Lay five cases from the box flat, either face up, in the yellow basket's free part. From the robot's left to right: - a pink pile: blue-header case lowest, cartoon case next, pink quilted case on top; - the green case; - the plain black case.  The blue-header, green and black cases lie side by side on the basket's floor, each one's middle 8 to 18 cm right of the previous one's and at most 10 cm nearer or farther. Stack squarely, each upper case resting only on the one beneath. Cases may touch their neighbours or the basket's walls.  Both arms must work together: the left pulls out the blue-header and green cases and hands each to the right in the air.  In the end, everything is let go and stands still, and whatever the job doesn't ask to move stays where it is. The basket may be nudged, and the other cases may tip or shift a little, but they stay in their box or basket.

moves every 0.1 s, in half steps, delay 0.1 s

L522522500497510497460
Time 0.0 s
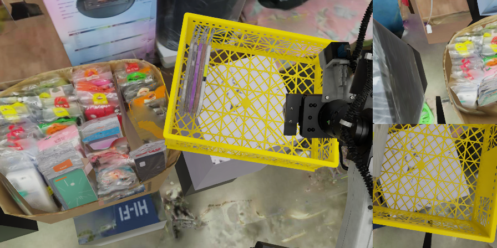C572 R570658310500589546600499502094 L391657305498589546600499506094

L545542500495520492460
L558554501494526489465
L569546503497532486485
L573540505501534486492
L573536505504532484500
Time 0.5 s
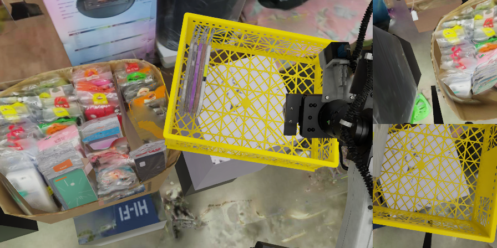C572 R570658310500589546600499502094 L398669305507592538600494496041

L576540504502534484500
L578540504503534482500
L575538506503534482500
L576540504501534481500
L577542506501534481500
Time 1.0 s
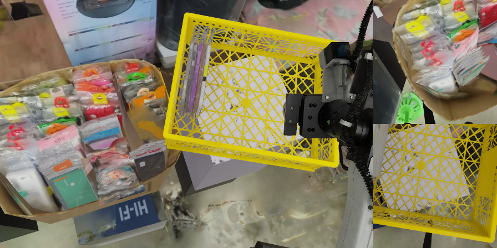C572 R570658310500589546600499502094 L410680305521593530597485478040

L577544506499534480500
L577552506497534480500
L579556507495536479500
L577552506495534481500
L580552505495534479500
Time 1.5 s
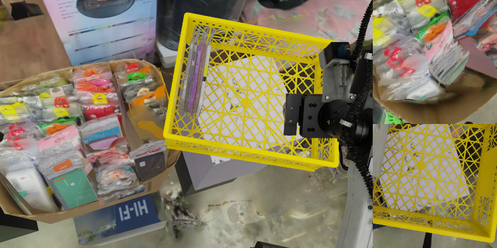C572 R570658310500589546600499502094 L423692305534592521589476462040

L580552505495534479500
L577552502493534478500
L577552500493534478500
L580552499493536478500
L578550498493534478500
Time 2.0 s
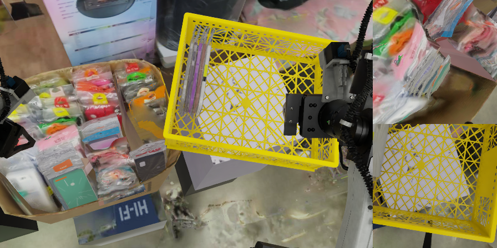C572 R570658310500589546600499502094 L435704306544589509578466448040

L573556494489532479500
L568562490486530480500
L561560487484528481500
L548560482481522484500
L534552479481516488500
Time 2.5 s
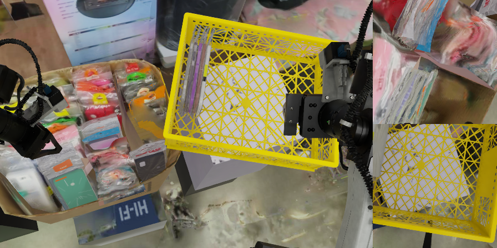C572 R570658310500589546600499502094 L446717306551586493566457438040

L525544480482512491500
L521526480486508492500
L517522479484506492500
L515518478484506492500
L513522477483506493500
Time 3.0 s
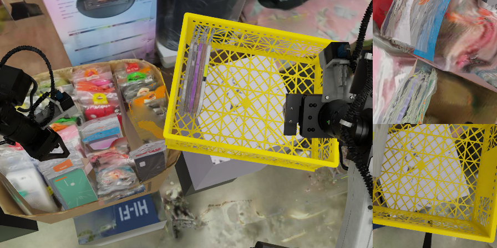C572 R570658310500589546600499502094 L448725305551585486563452439040

L511520478483504493500
L512514479485504494500
L512512481485504494500
L512512481485504494500
L512512481485504494500
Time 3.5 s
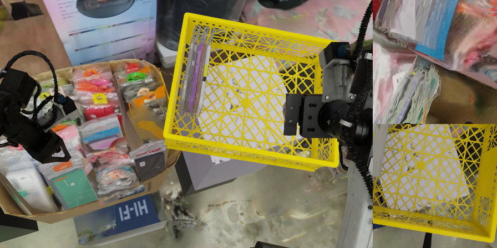C572 R570658310500589546600499502094 L448730304550584481563449442040

L513504484490504494500
L514498486492504493500
L513494488492504493500
L514494486492504493500
L514494486492504493500
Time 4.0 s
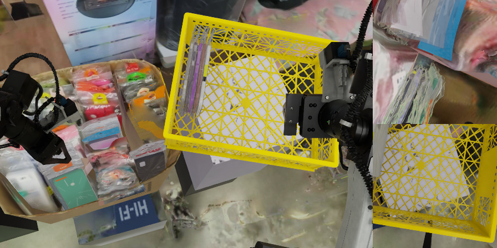C572 R570658310500589546600499502094 L448732303550584479563448443040

L514494486492504493500
L514494486492504493500
L514494486492504493500
L511494487491502495500
L506494490493502495500
L503494493
L500494494
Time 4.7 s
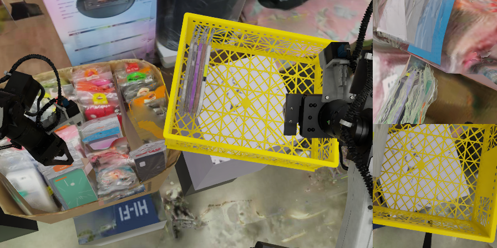C572 R570658310500589546600499502094 L450732302552582477561446443040

L500494496
L500496496
L498496495
L498496495
L498494495
L500494496
L500494496
L498496495
L498496495
L498496495
L500494496
L500494496
L500496496
L499496497
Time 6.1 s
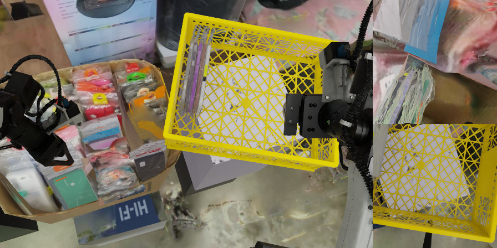C572 R570658310500589546600499502094 L450731302552582476560445443040

L499496497
L499496497510520495500
L499496497524542488500
L499496497534558483500
L499496497542568480500
L499496497532552484500
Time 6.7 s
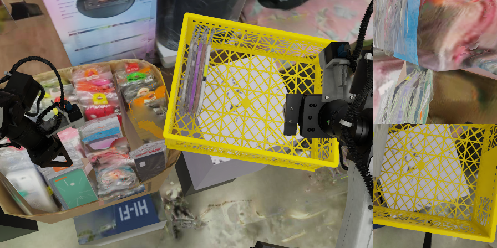C572 R570658310500589546600499502094 L450731301552582476546449427040

L499496497519532490500
L499496497508516495500
L499496497503508499500
L499496497
L498496499
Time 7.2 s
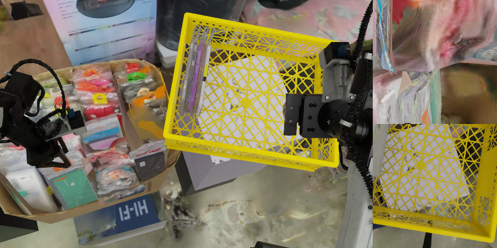C572 R570658310500589546600499502094 L450731301552582476529457415040

L498496499
L499496497
L499496497
L499496497
L499496497
L499496497
L499498497
hold
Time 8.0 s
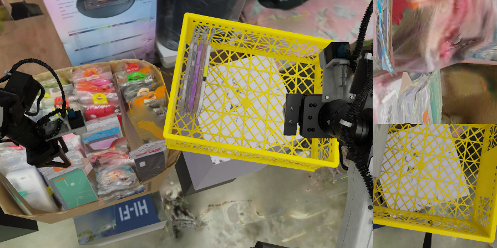C572 R570658310500589546600499502094 L450731302552582476528457414040

L499500497
hold
hold
hold
L499506497497500501479
L500512496496500500479
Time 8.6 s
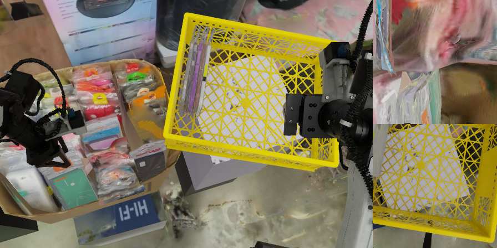C572 R570658310500589546600499502094 L450731302552582475528456415031

L500514496495500502489
L498514495495500502500
L498514495495500502500
L498514495
L498516493495500502500
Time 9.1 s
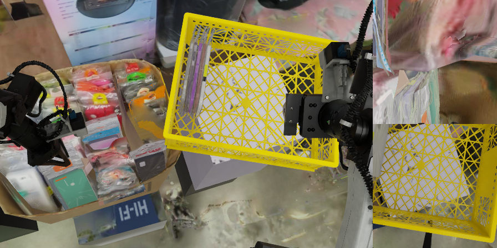C572 R570658310500589546600499502094 L450734300551581472529453416020

L498516493493500502500
L498516493493500502500
L498516493493500502500
L498514493
L498514493495500502500
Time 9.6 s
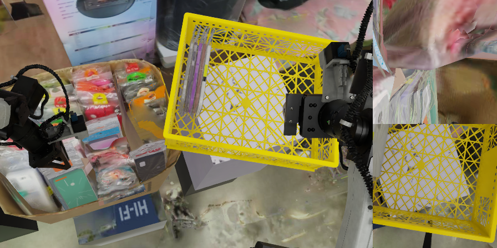C572 R570658310500589546600499502094 L449737299550581469529450418020

L497516490495500502500
L497518490493500502500
L495518490493500502500
L495520490492500503500
L495520490494500504500
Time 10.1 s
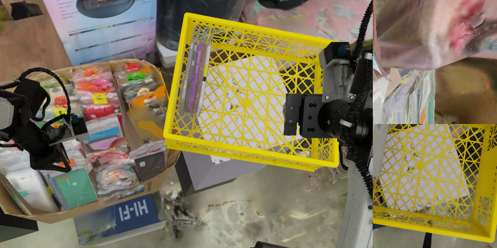C572 R570658310500589546600499502094 L449739298550579466529447421020

L493522491494500504500
L492520493
L493516495
L493514497
L493514497
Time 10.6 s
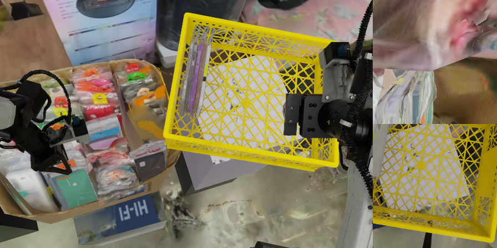C572 R570658310500589546600499502094 L450740296551578463529444423020

L493514497
L492514499
L493514497
L492514499
L492514499
L493514497
L492512499
L492514499
L492514499
L492514499
L492512499
L492512499
L492512499
L492512499
L492512499
L492512499
L494510500
L494510500
L494510500
L494508500
L494508500
R471510497509490504500 L496508500505500504487
R443520493516482508500 L496508500507498505487
R435518492520478510500 L499504497507496503495
R423504498529476513500 L501500496507494503496
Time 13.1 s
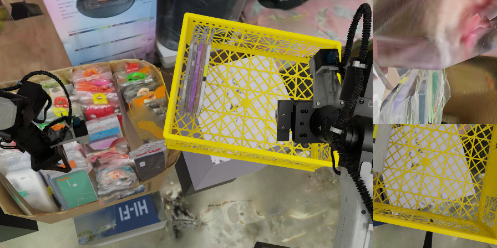C572 R566662308497589546600500507094 L449742297550579464530445422004

R418502507535474516500 L503498499510492502500
R424506507530476516500 L502496501510492502500
R422506508532476517500 L502496501507492503500
R418502511534476518500 L501496503506492502500
R424502509530478516500 L503496503506494502500
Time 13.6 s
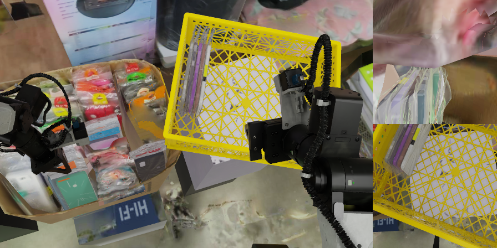C572 R552667305484581556597504523094 L449742296550580466531447421001

R421498510531476519500 L500482511506494502500
R417498510535476520500 L497470518506494502500
R424498509531478519500 L496464520506494502500
R422496508533478521500 L491438533506494502500
R418492511534478522500 L489414545506496502500
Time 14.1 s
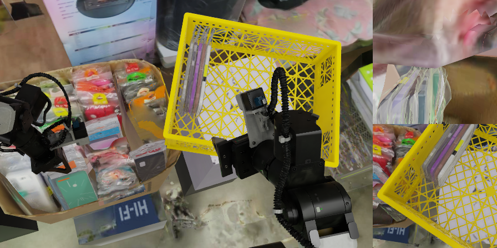C572 R538673303468572562591506540094 L449742296549580466531448421001

R422494508531478521500 L489406545504496500500
R420490507533476521500 L485394537507496498500
R421488510534478522500 L481386531510496497500
R424488507535478520500 L483386528511496498500
R427484506533480521500 L483378517517496496500
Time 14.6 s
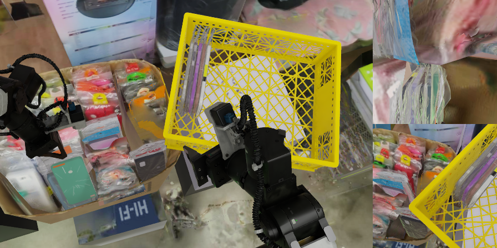C572 R524679302452561563583507556094 L448731304548582468533449421001

R428480508534482522500 L483376504519496496500
R426480508534482522500 L483370495523496496500
R447476509530488518500 L487394495519496496500
R447476516531488519500 L490394492517494496500
R438480517531488521500 L492394488517494496500
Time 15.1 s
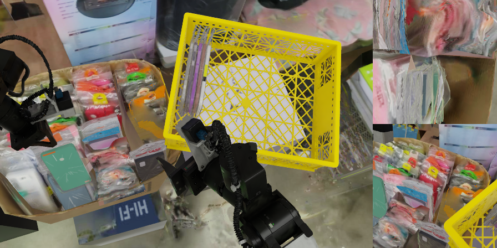C572 R511682300439550561573506568094 L446714306549584478534458416001

R424496513531482519500 L492380488521492495500
R442488512526488516500 L494394489519492496500
R452484524524494516500 L513398501511484494500
R456478530522496515500 L529406509502478494500
R449486532520496514500 L545402517498472493500
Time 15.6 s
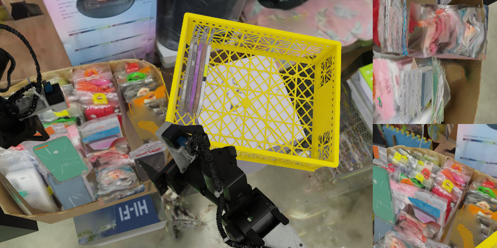C572 R500687301431541559566504575094 L445700307550586488536467413001

R463490524517498511500 L537420510497478492500
R479482515515500510500 L552428516492476488500
R491470512515502510500 L566430530489472483500
R495472509514502508500 L585424542488468480500
R495478507510500506500 L576432532493474478500
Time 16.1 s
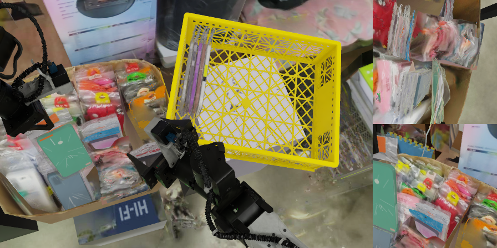C572 R495688304428537559564502576094 L450691310547587489549463421001

R496482505509500505500 L579430535494474476500
R496484505509500505500 L575432533489470479500
R496484505509502505500 L580430538486468480500
R496486505509502505500 L565438521486474482500
R498486506507502503500 L556442511482476485500
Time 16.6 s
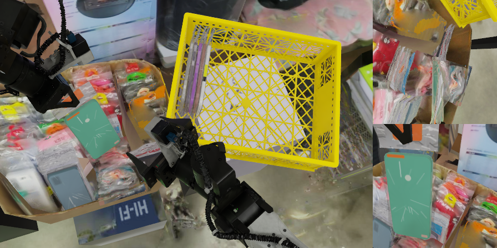C572 R495687304428536560565502576094 L465683321555584495559458431001

R497488503507500503500 L547446506482478485500
R497488503507500503500 L545448505484482485500
R497488503507500503500 L541452499486484486500
R497488503507500503500 L536454497488488487500
R497488503507500503500 L532458495490490487500
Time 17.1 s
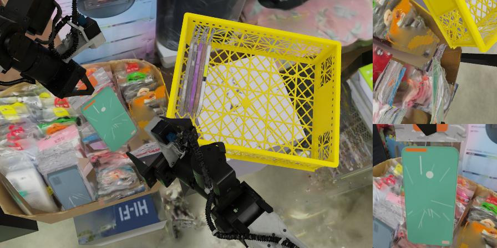C572 R495687304428536560565502576094 L470679325557582496564453440001

R497488503507500503500 L529458496492490486500
R497488503507502503500 L528460494492492486500
R497488503506500502500 L528460494494492487500
R497492501 L529458496494492487500
R499494502 L526462495494494487500
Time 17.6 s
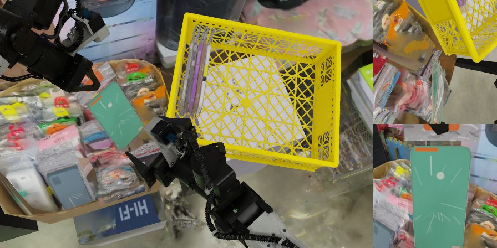C572 R495686304428534560565502576094 L473677326557582496567450445001

R499494502 L521464491496496488500
R499494502 L515468489496498488500
R499494502 L514468486498500489500
R499494502 L515468489499500487500
R499494502 L515468489501500487500
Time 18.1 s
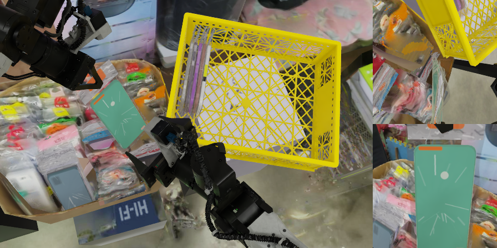C572 R495686304428534560565502576094 L474677327558582496568449447001

R499494502 L515468489501500487500
R499494502 L515468489501500487500
L515468489498500489500
L513468488498500489500
L515468489500500489500
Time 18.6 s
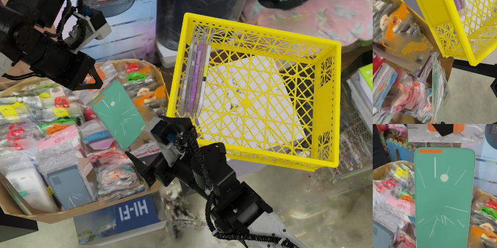C572 R495686304428533560564501576094 L474677327558582496568449447001

L515468489501502487500
L515468489501500487500
L515468489501500487500
L515468489501500487500
L514470486500502489500
L514470486498502489500
L511470487500502489500
L510470491502500490500
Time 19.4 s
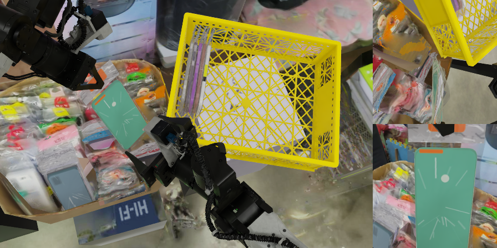C572 R495686304428533560564501577094 L475676326558581495568448448001

L509472493502500490500
L509472493502500490500
L510472491501500492500
L510472491501500492500
L507472492501500492500
L509472493502500490500
L509472493504500491500
R487512516502500505500 L505486498501500496500
R472524532505500510500 L500500500500500500500
R461538545504500512500
R461540545505500515500
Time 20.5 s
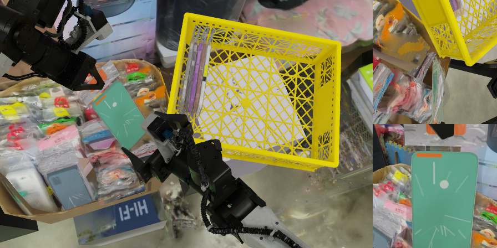C572 R492688307427532561564501577094 L475676326559581495567448448001

R471516531505500515500
R473504526506500517500
R474500522506500517500
R473510524503500514500
R483508517500500511500
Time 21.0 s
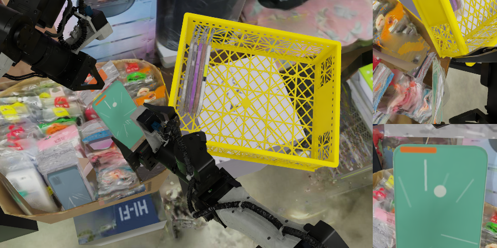C572 R486694314426527562565501576094 L475676326559581495567448448001

R483498515500500511500
R483492515500500511500
R481498516499500508500
R481502516497500507500
R481500516497500507500
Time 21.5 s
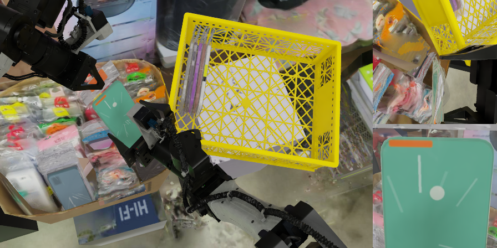C572 R484697317426524563565501576094 L475676326559581495567448448001

R482502514497500507500
R482502512496500505500
R486500508496500505500
R490498505496500505500
R490500503496500505500
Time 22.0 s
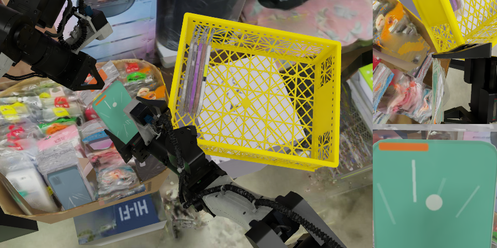C572 R482697319426523563565501576094 L475676326559581495567448448001

R490502503494500504500
R491502501494500504500
R491502501494500504500
R491502501495500502500
R491502501
R491502501495498502500
R491502501
R491504501495500502500
R493504502
R493504502
R493504502495500502500
R491504501495500502500
R493504502495500502500
R493504502495500502500
R493504502495500502500
R493504502495500502500
R493504502495500502500
R494504500
R496504500
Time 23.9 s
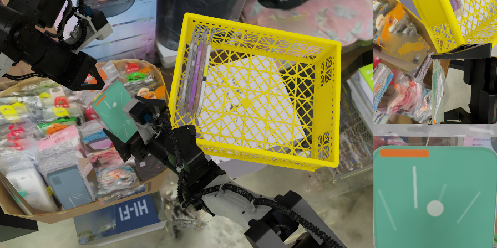C572 R482696319425523563565502576094 L475676326559581495567448448001

R498504499
R498504499
R498504499
R498504499
R500502500500500500473
R500500500500500500473
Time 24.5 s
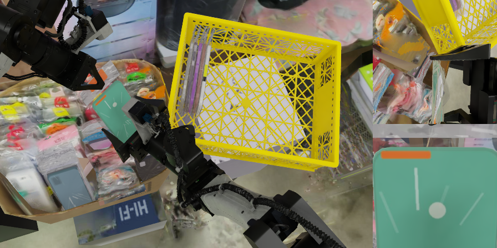C572 R481696319425522562565503576088 L475676326559581495567448448001

R500500500500500500486
R500500500500500500491
R500500500500500500492
R500500500500500500492
L500500500500500500534
L500500500500500500534
L500500500500500500522
